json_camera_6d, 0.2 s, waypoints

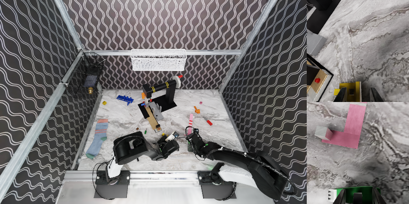R 275 298 893, 4 14 99, 100 6 -5, 34. L 98 255 923, 21 -29 93, 74 67 4, 31. Camera 900, 0 -63 -78
{"right": {"position": [0.275, 0.298, 0.893], "rotation": [0.067, -0.988, 0.141, 0.997, 0.060, -0.051], "gripper": 0.034}, "left": {"position": [0.098, 0.255, 0.923], "rotation": [0.635, -0.686, -0.356, 0.744, 0.667, 0.042], "gripper": 0.031}}

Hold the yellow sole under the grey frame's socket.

{"right": {"position": [0.274, 0.302, 0.893], "rotation": [0.057, -0.988, 0.143, 0.998, 0.051, -0.040], "gripper": 0.034}, "left": {"position": [0.098, 0.256, 0.923], "rotation": [0.636, -0.686, -0.355, 0.743, 0.668, 0.039], "gripper": 0.032}}
